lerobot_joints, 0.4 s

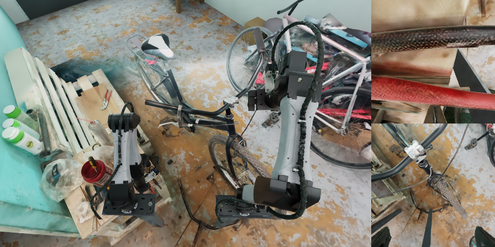R joints -12 78 99 -83 -6 -10, 283 -271 564, 47 0 -89, 0 -100 0, 93. L joints 3 156 26 33 -4 48, 119 246 19, -13 7 -99, -72 -70 5, 4. Camera -139 -25 1111, 53 3 -85, 2 -100 -3
{"right_j1.pos": -12.0, "right_j2.pos": 78.5, "right_j3.pos": 98.8, "right_j4.pos": -83.2, "right_j5.pos": -5.8, "right_j6.pos": -10.3, "right_grip.pos": 100, "left_j1.pos": 2.5, "left_j2.pos": 156.0, "left_j3.pos": 25.9, "left_j4.pos": 32.9, "left_j5.pos": -4.2, "left_j6.pos": 48.2, "left_grip.pos": 4}

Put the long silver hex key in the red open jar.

{"right_j1.pos": -12.0, "right_j2.pos": 78.5, "right_j3.pos": 98.8, "right_j4.pos": -83.2, "right_j5.pos": -5.8, "right_j6.pos": -10.3, "right_grip.pos": 100, "left_j1.pos": 0.8, "left_j2.pos": 147.8, "left_j3.pos": 19.3, "left_j4.pos": 31.3, "left_j5.pos": -4.4, "left_j6.pos": 46.5, "left_grip.pos": 0}
